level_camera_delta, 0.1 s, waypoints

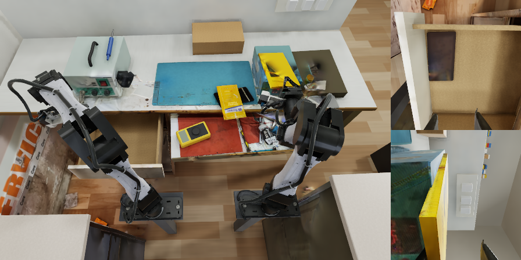R 335 711 595, -2 -2 100, -1 -100 -3, 45. L -404 721 401, -6 100 -2, -3 1 100, 32. Camera 871, -2 87 48, 100 2 0

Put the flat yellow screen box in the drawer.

R499513506496502502501 L499500501500500500499
